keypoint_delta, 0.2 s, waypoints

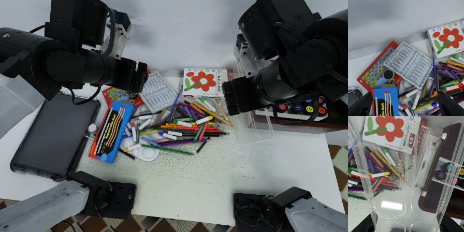R 151 356 182, 3 96 28, 98 -8 19, 81. L -134 360 266, 18 84 51, 94 0 -34, 88. Camera 557, -5 93 37, 100 5 0

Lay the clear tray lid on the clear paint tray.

R532496533534496535505509428 L500500500496500501504500499
